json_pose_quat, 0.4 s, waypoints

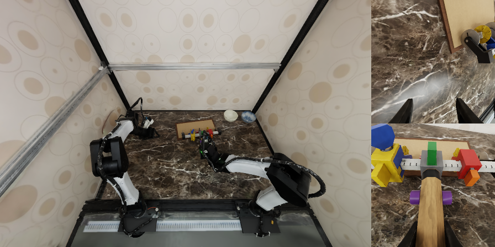R 327 -69 86, 79 7 -61, 13 -99 5, 28. L 395 267 114, 22 -55 -80, -17 -83 53, 56. Camera -55 64 799, 63 -1 -77, -1 -100 0
{"right": {"position": [0.327, -0.069, 0.086], "rotation": [0.007, -0.895, -0.072, -0.439], "gripper": 0.028}, "left": {"position": [0.395, 0.267, 0.114], "rotation": [0.284, 0.949, -0.051, 0.130], "gripper": 0.056}}

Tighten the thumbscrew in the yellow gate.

{"right": {"position": [0.331, -0.063, 0.101], "rotation": [0.025, -0.893, -0.076, -0.444], "gripper": 0.000}, "left": {"rotation": [0.284, 0.948, -0.052, 0.131]}}
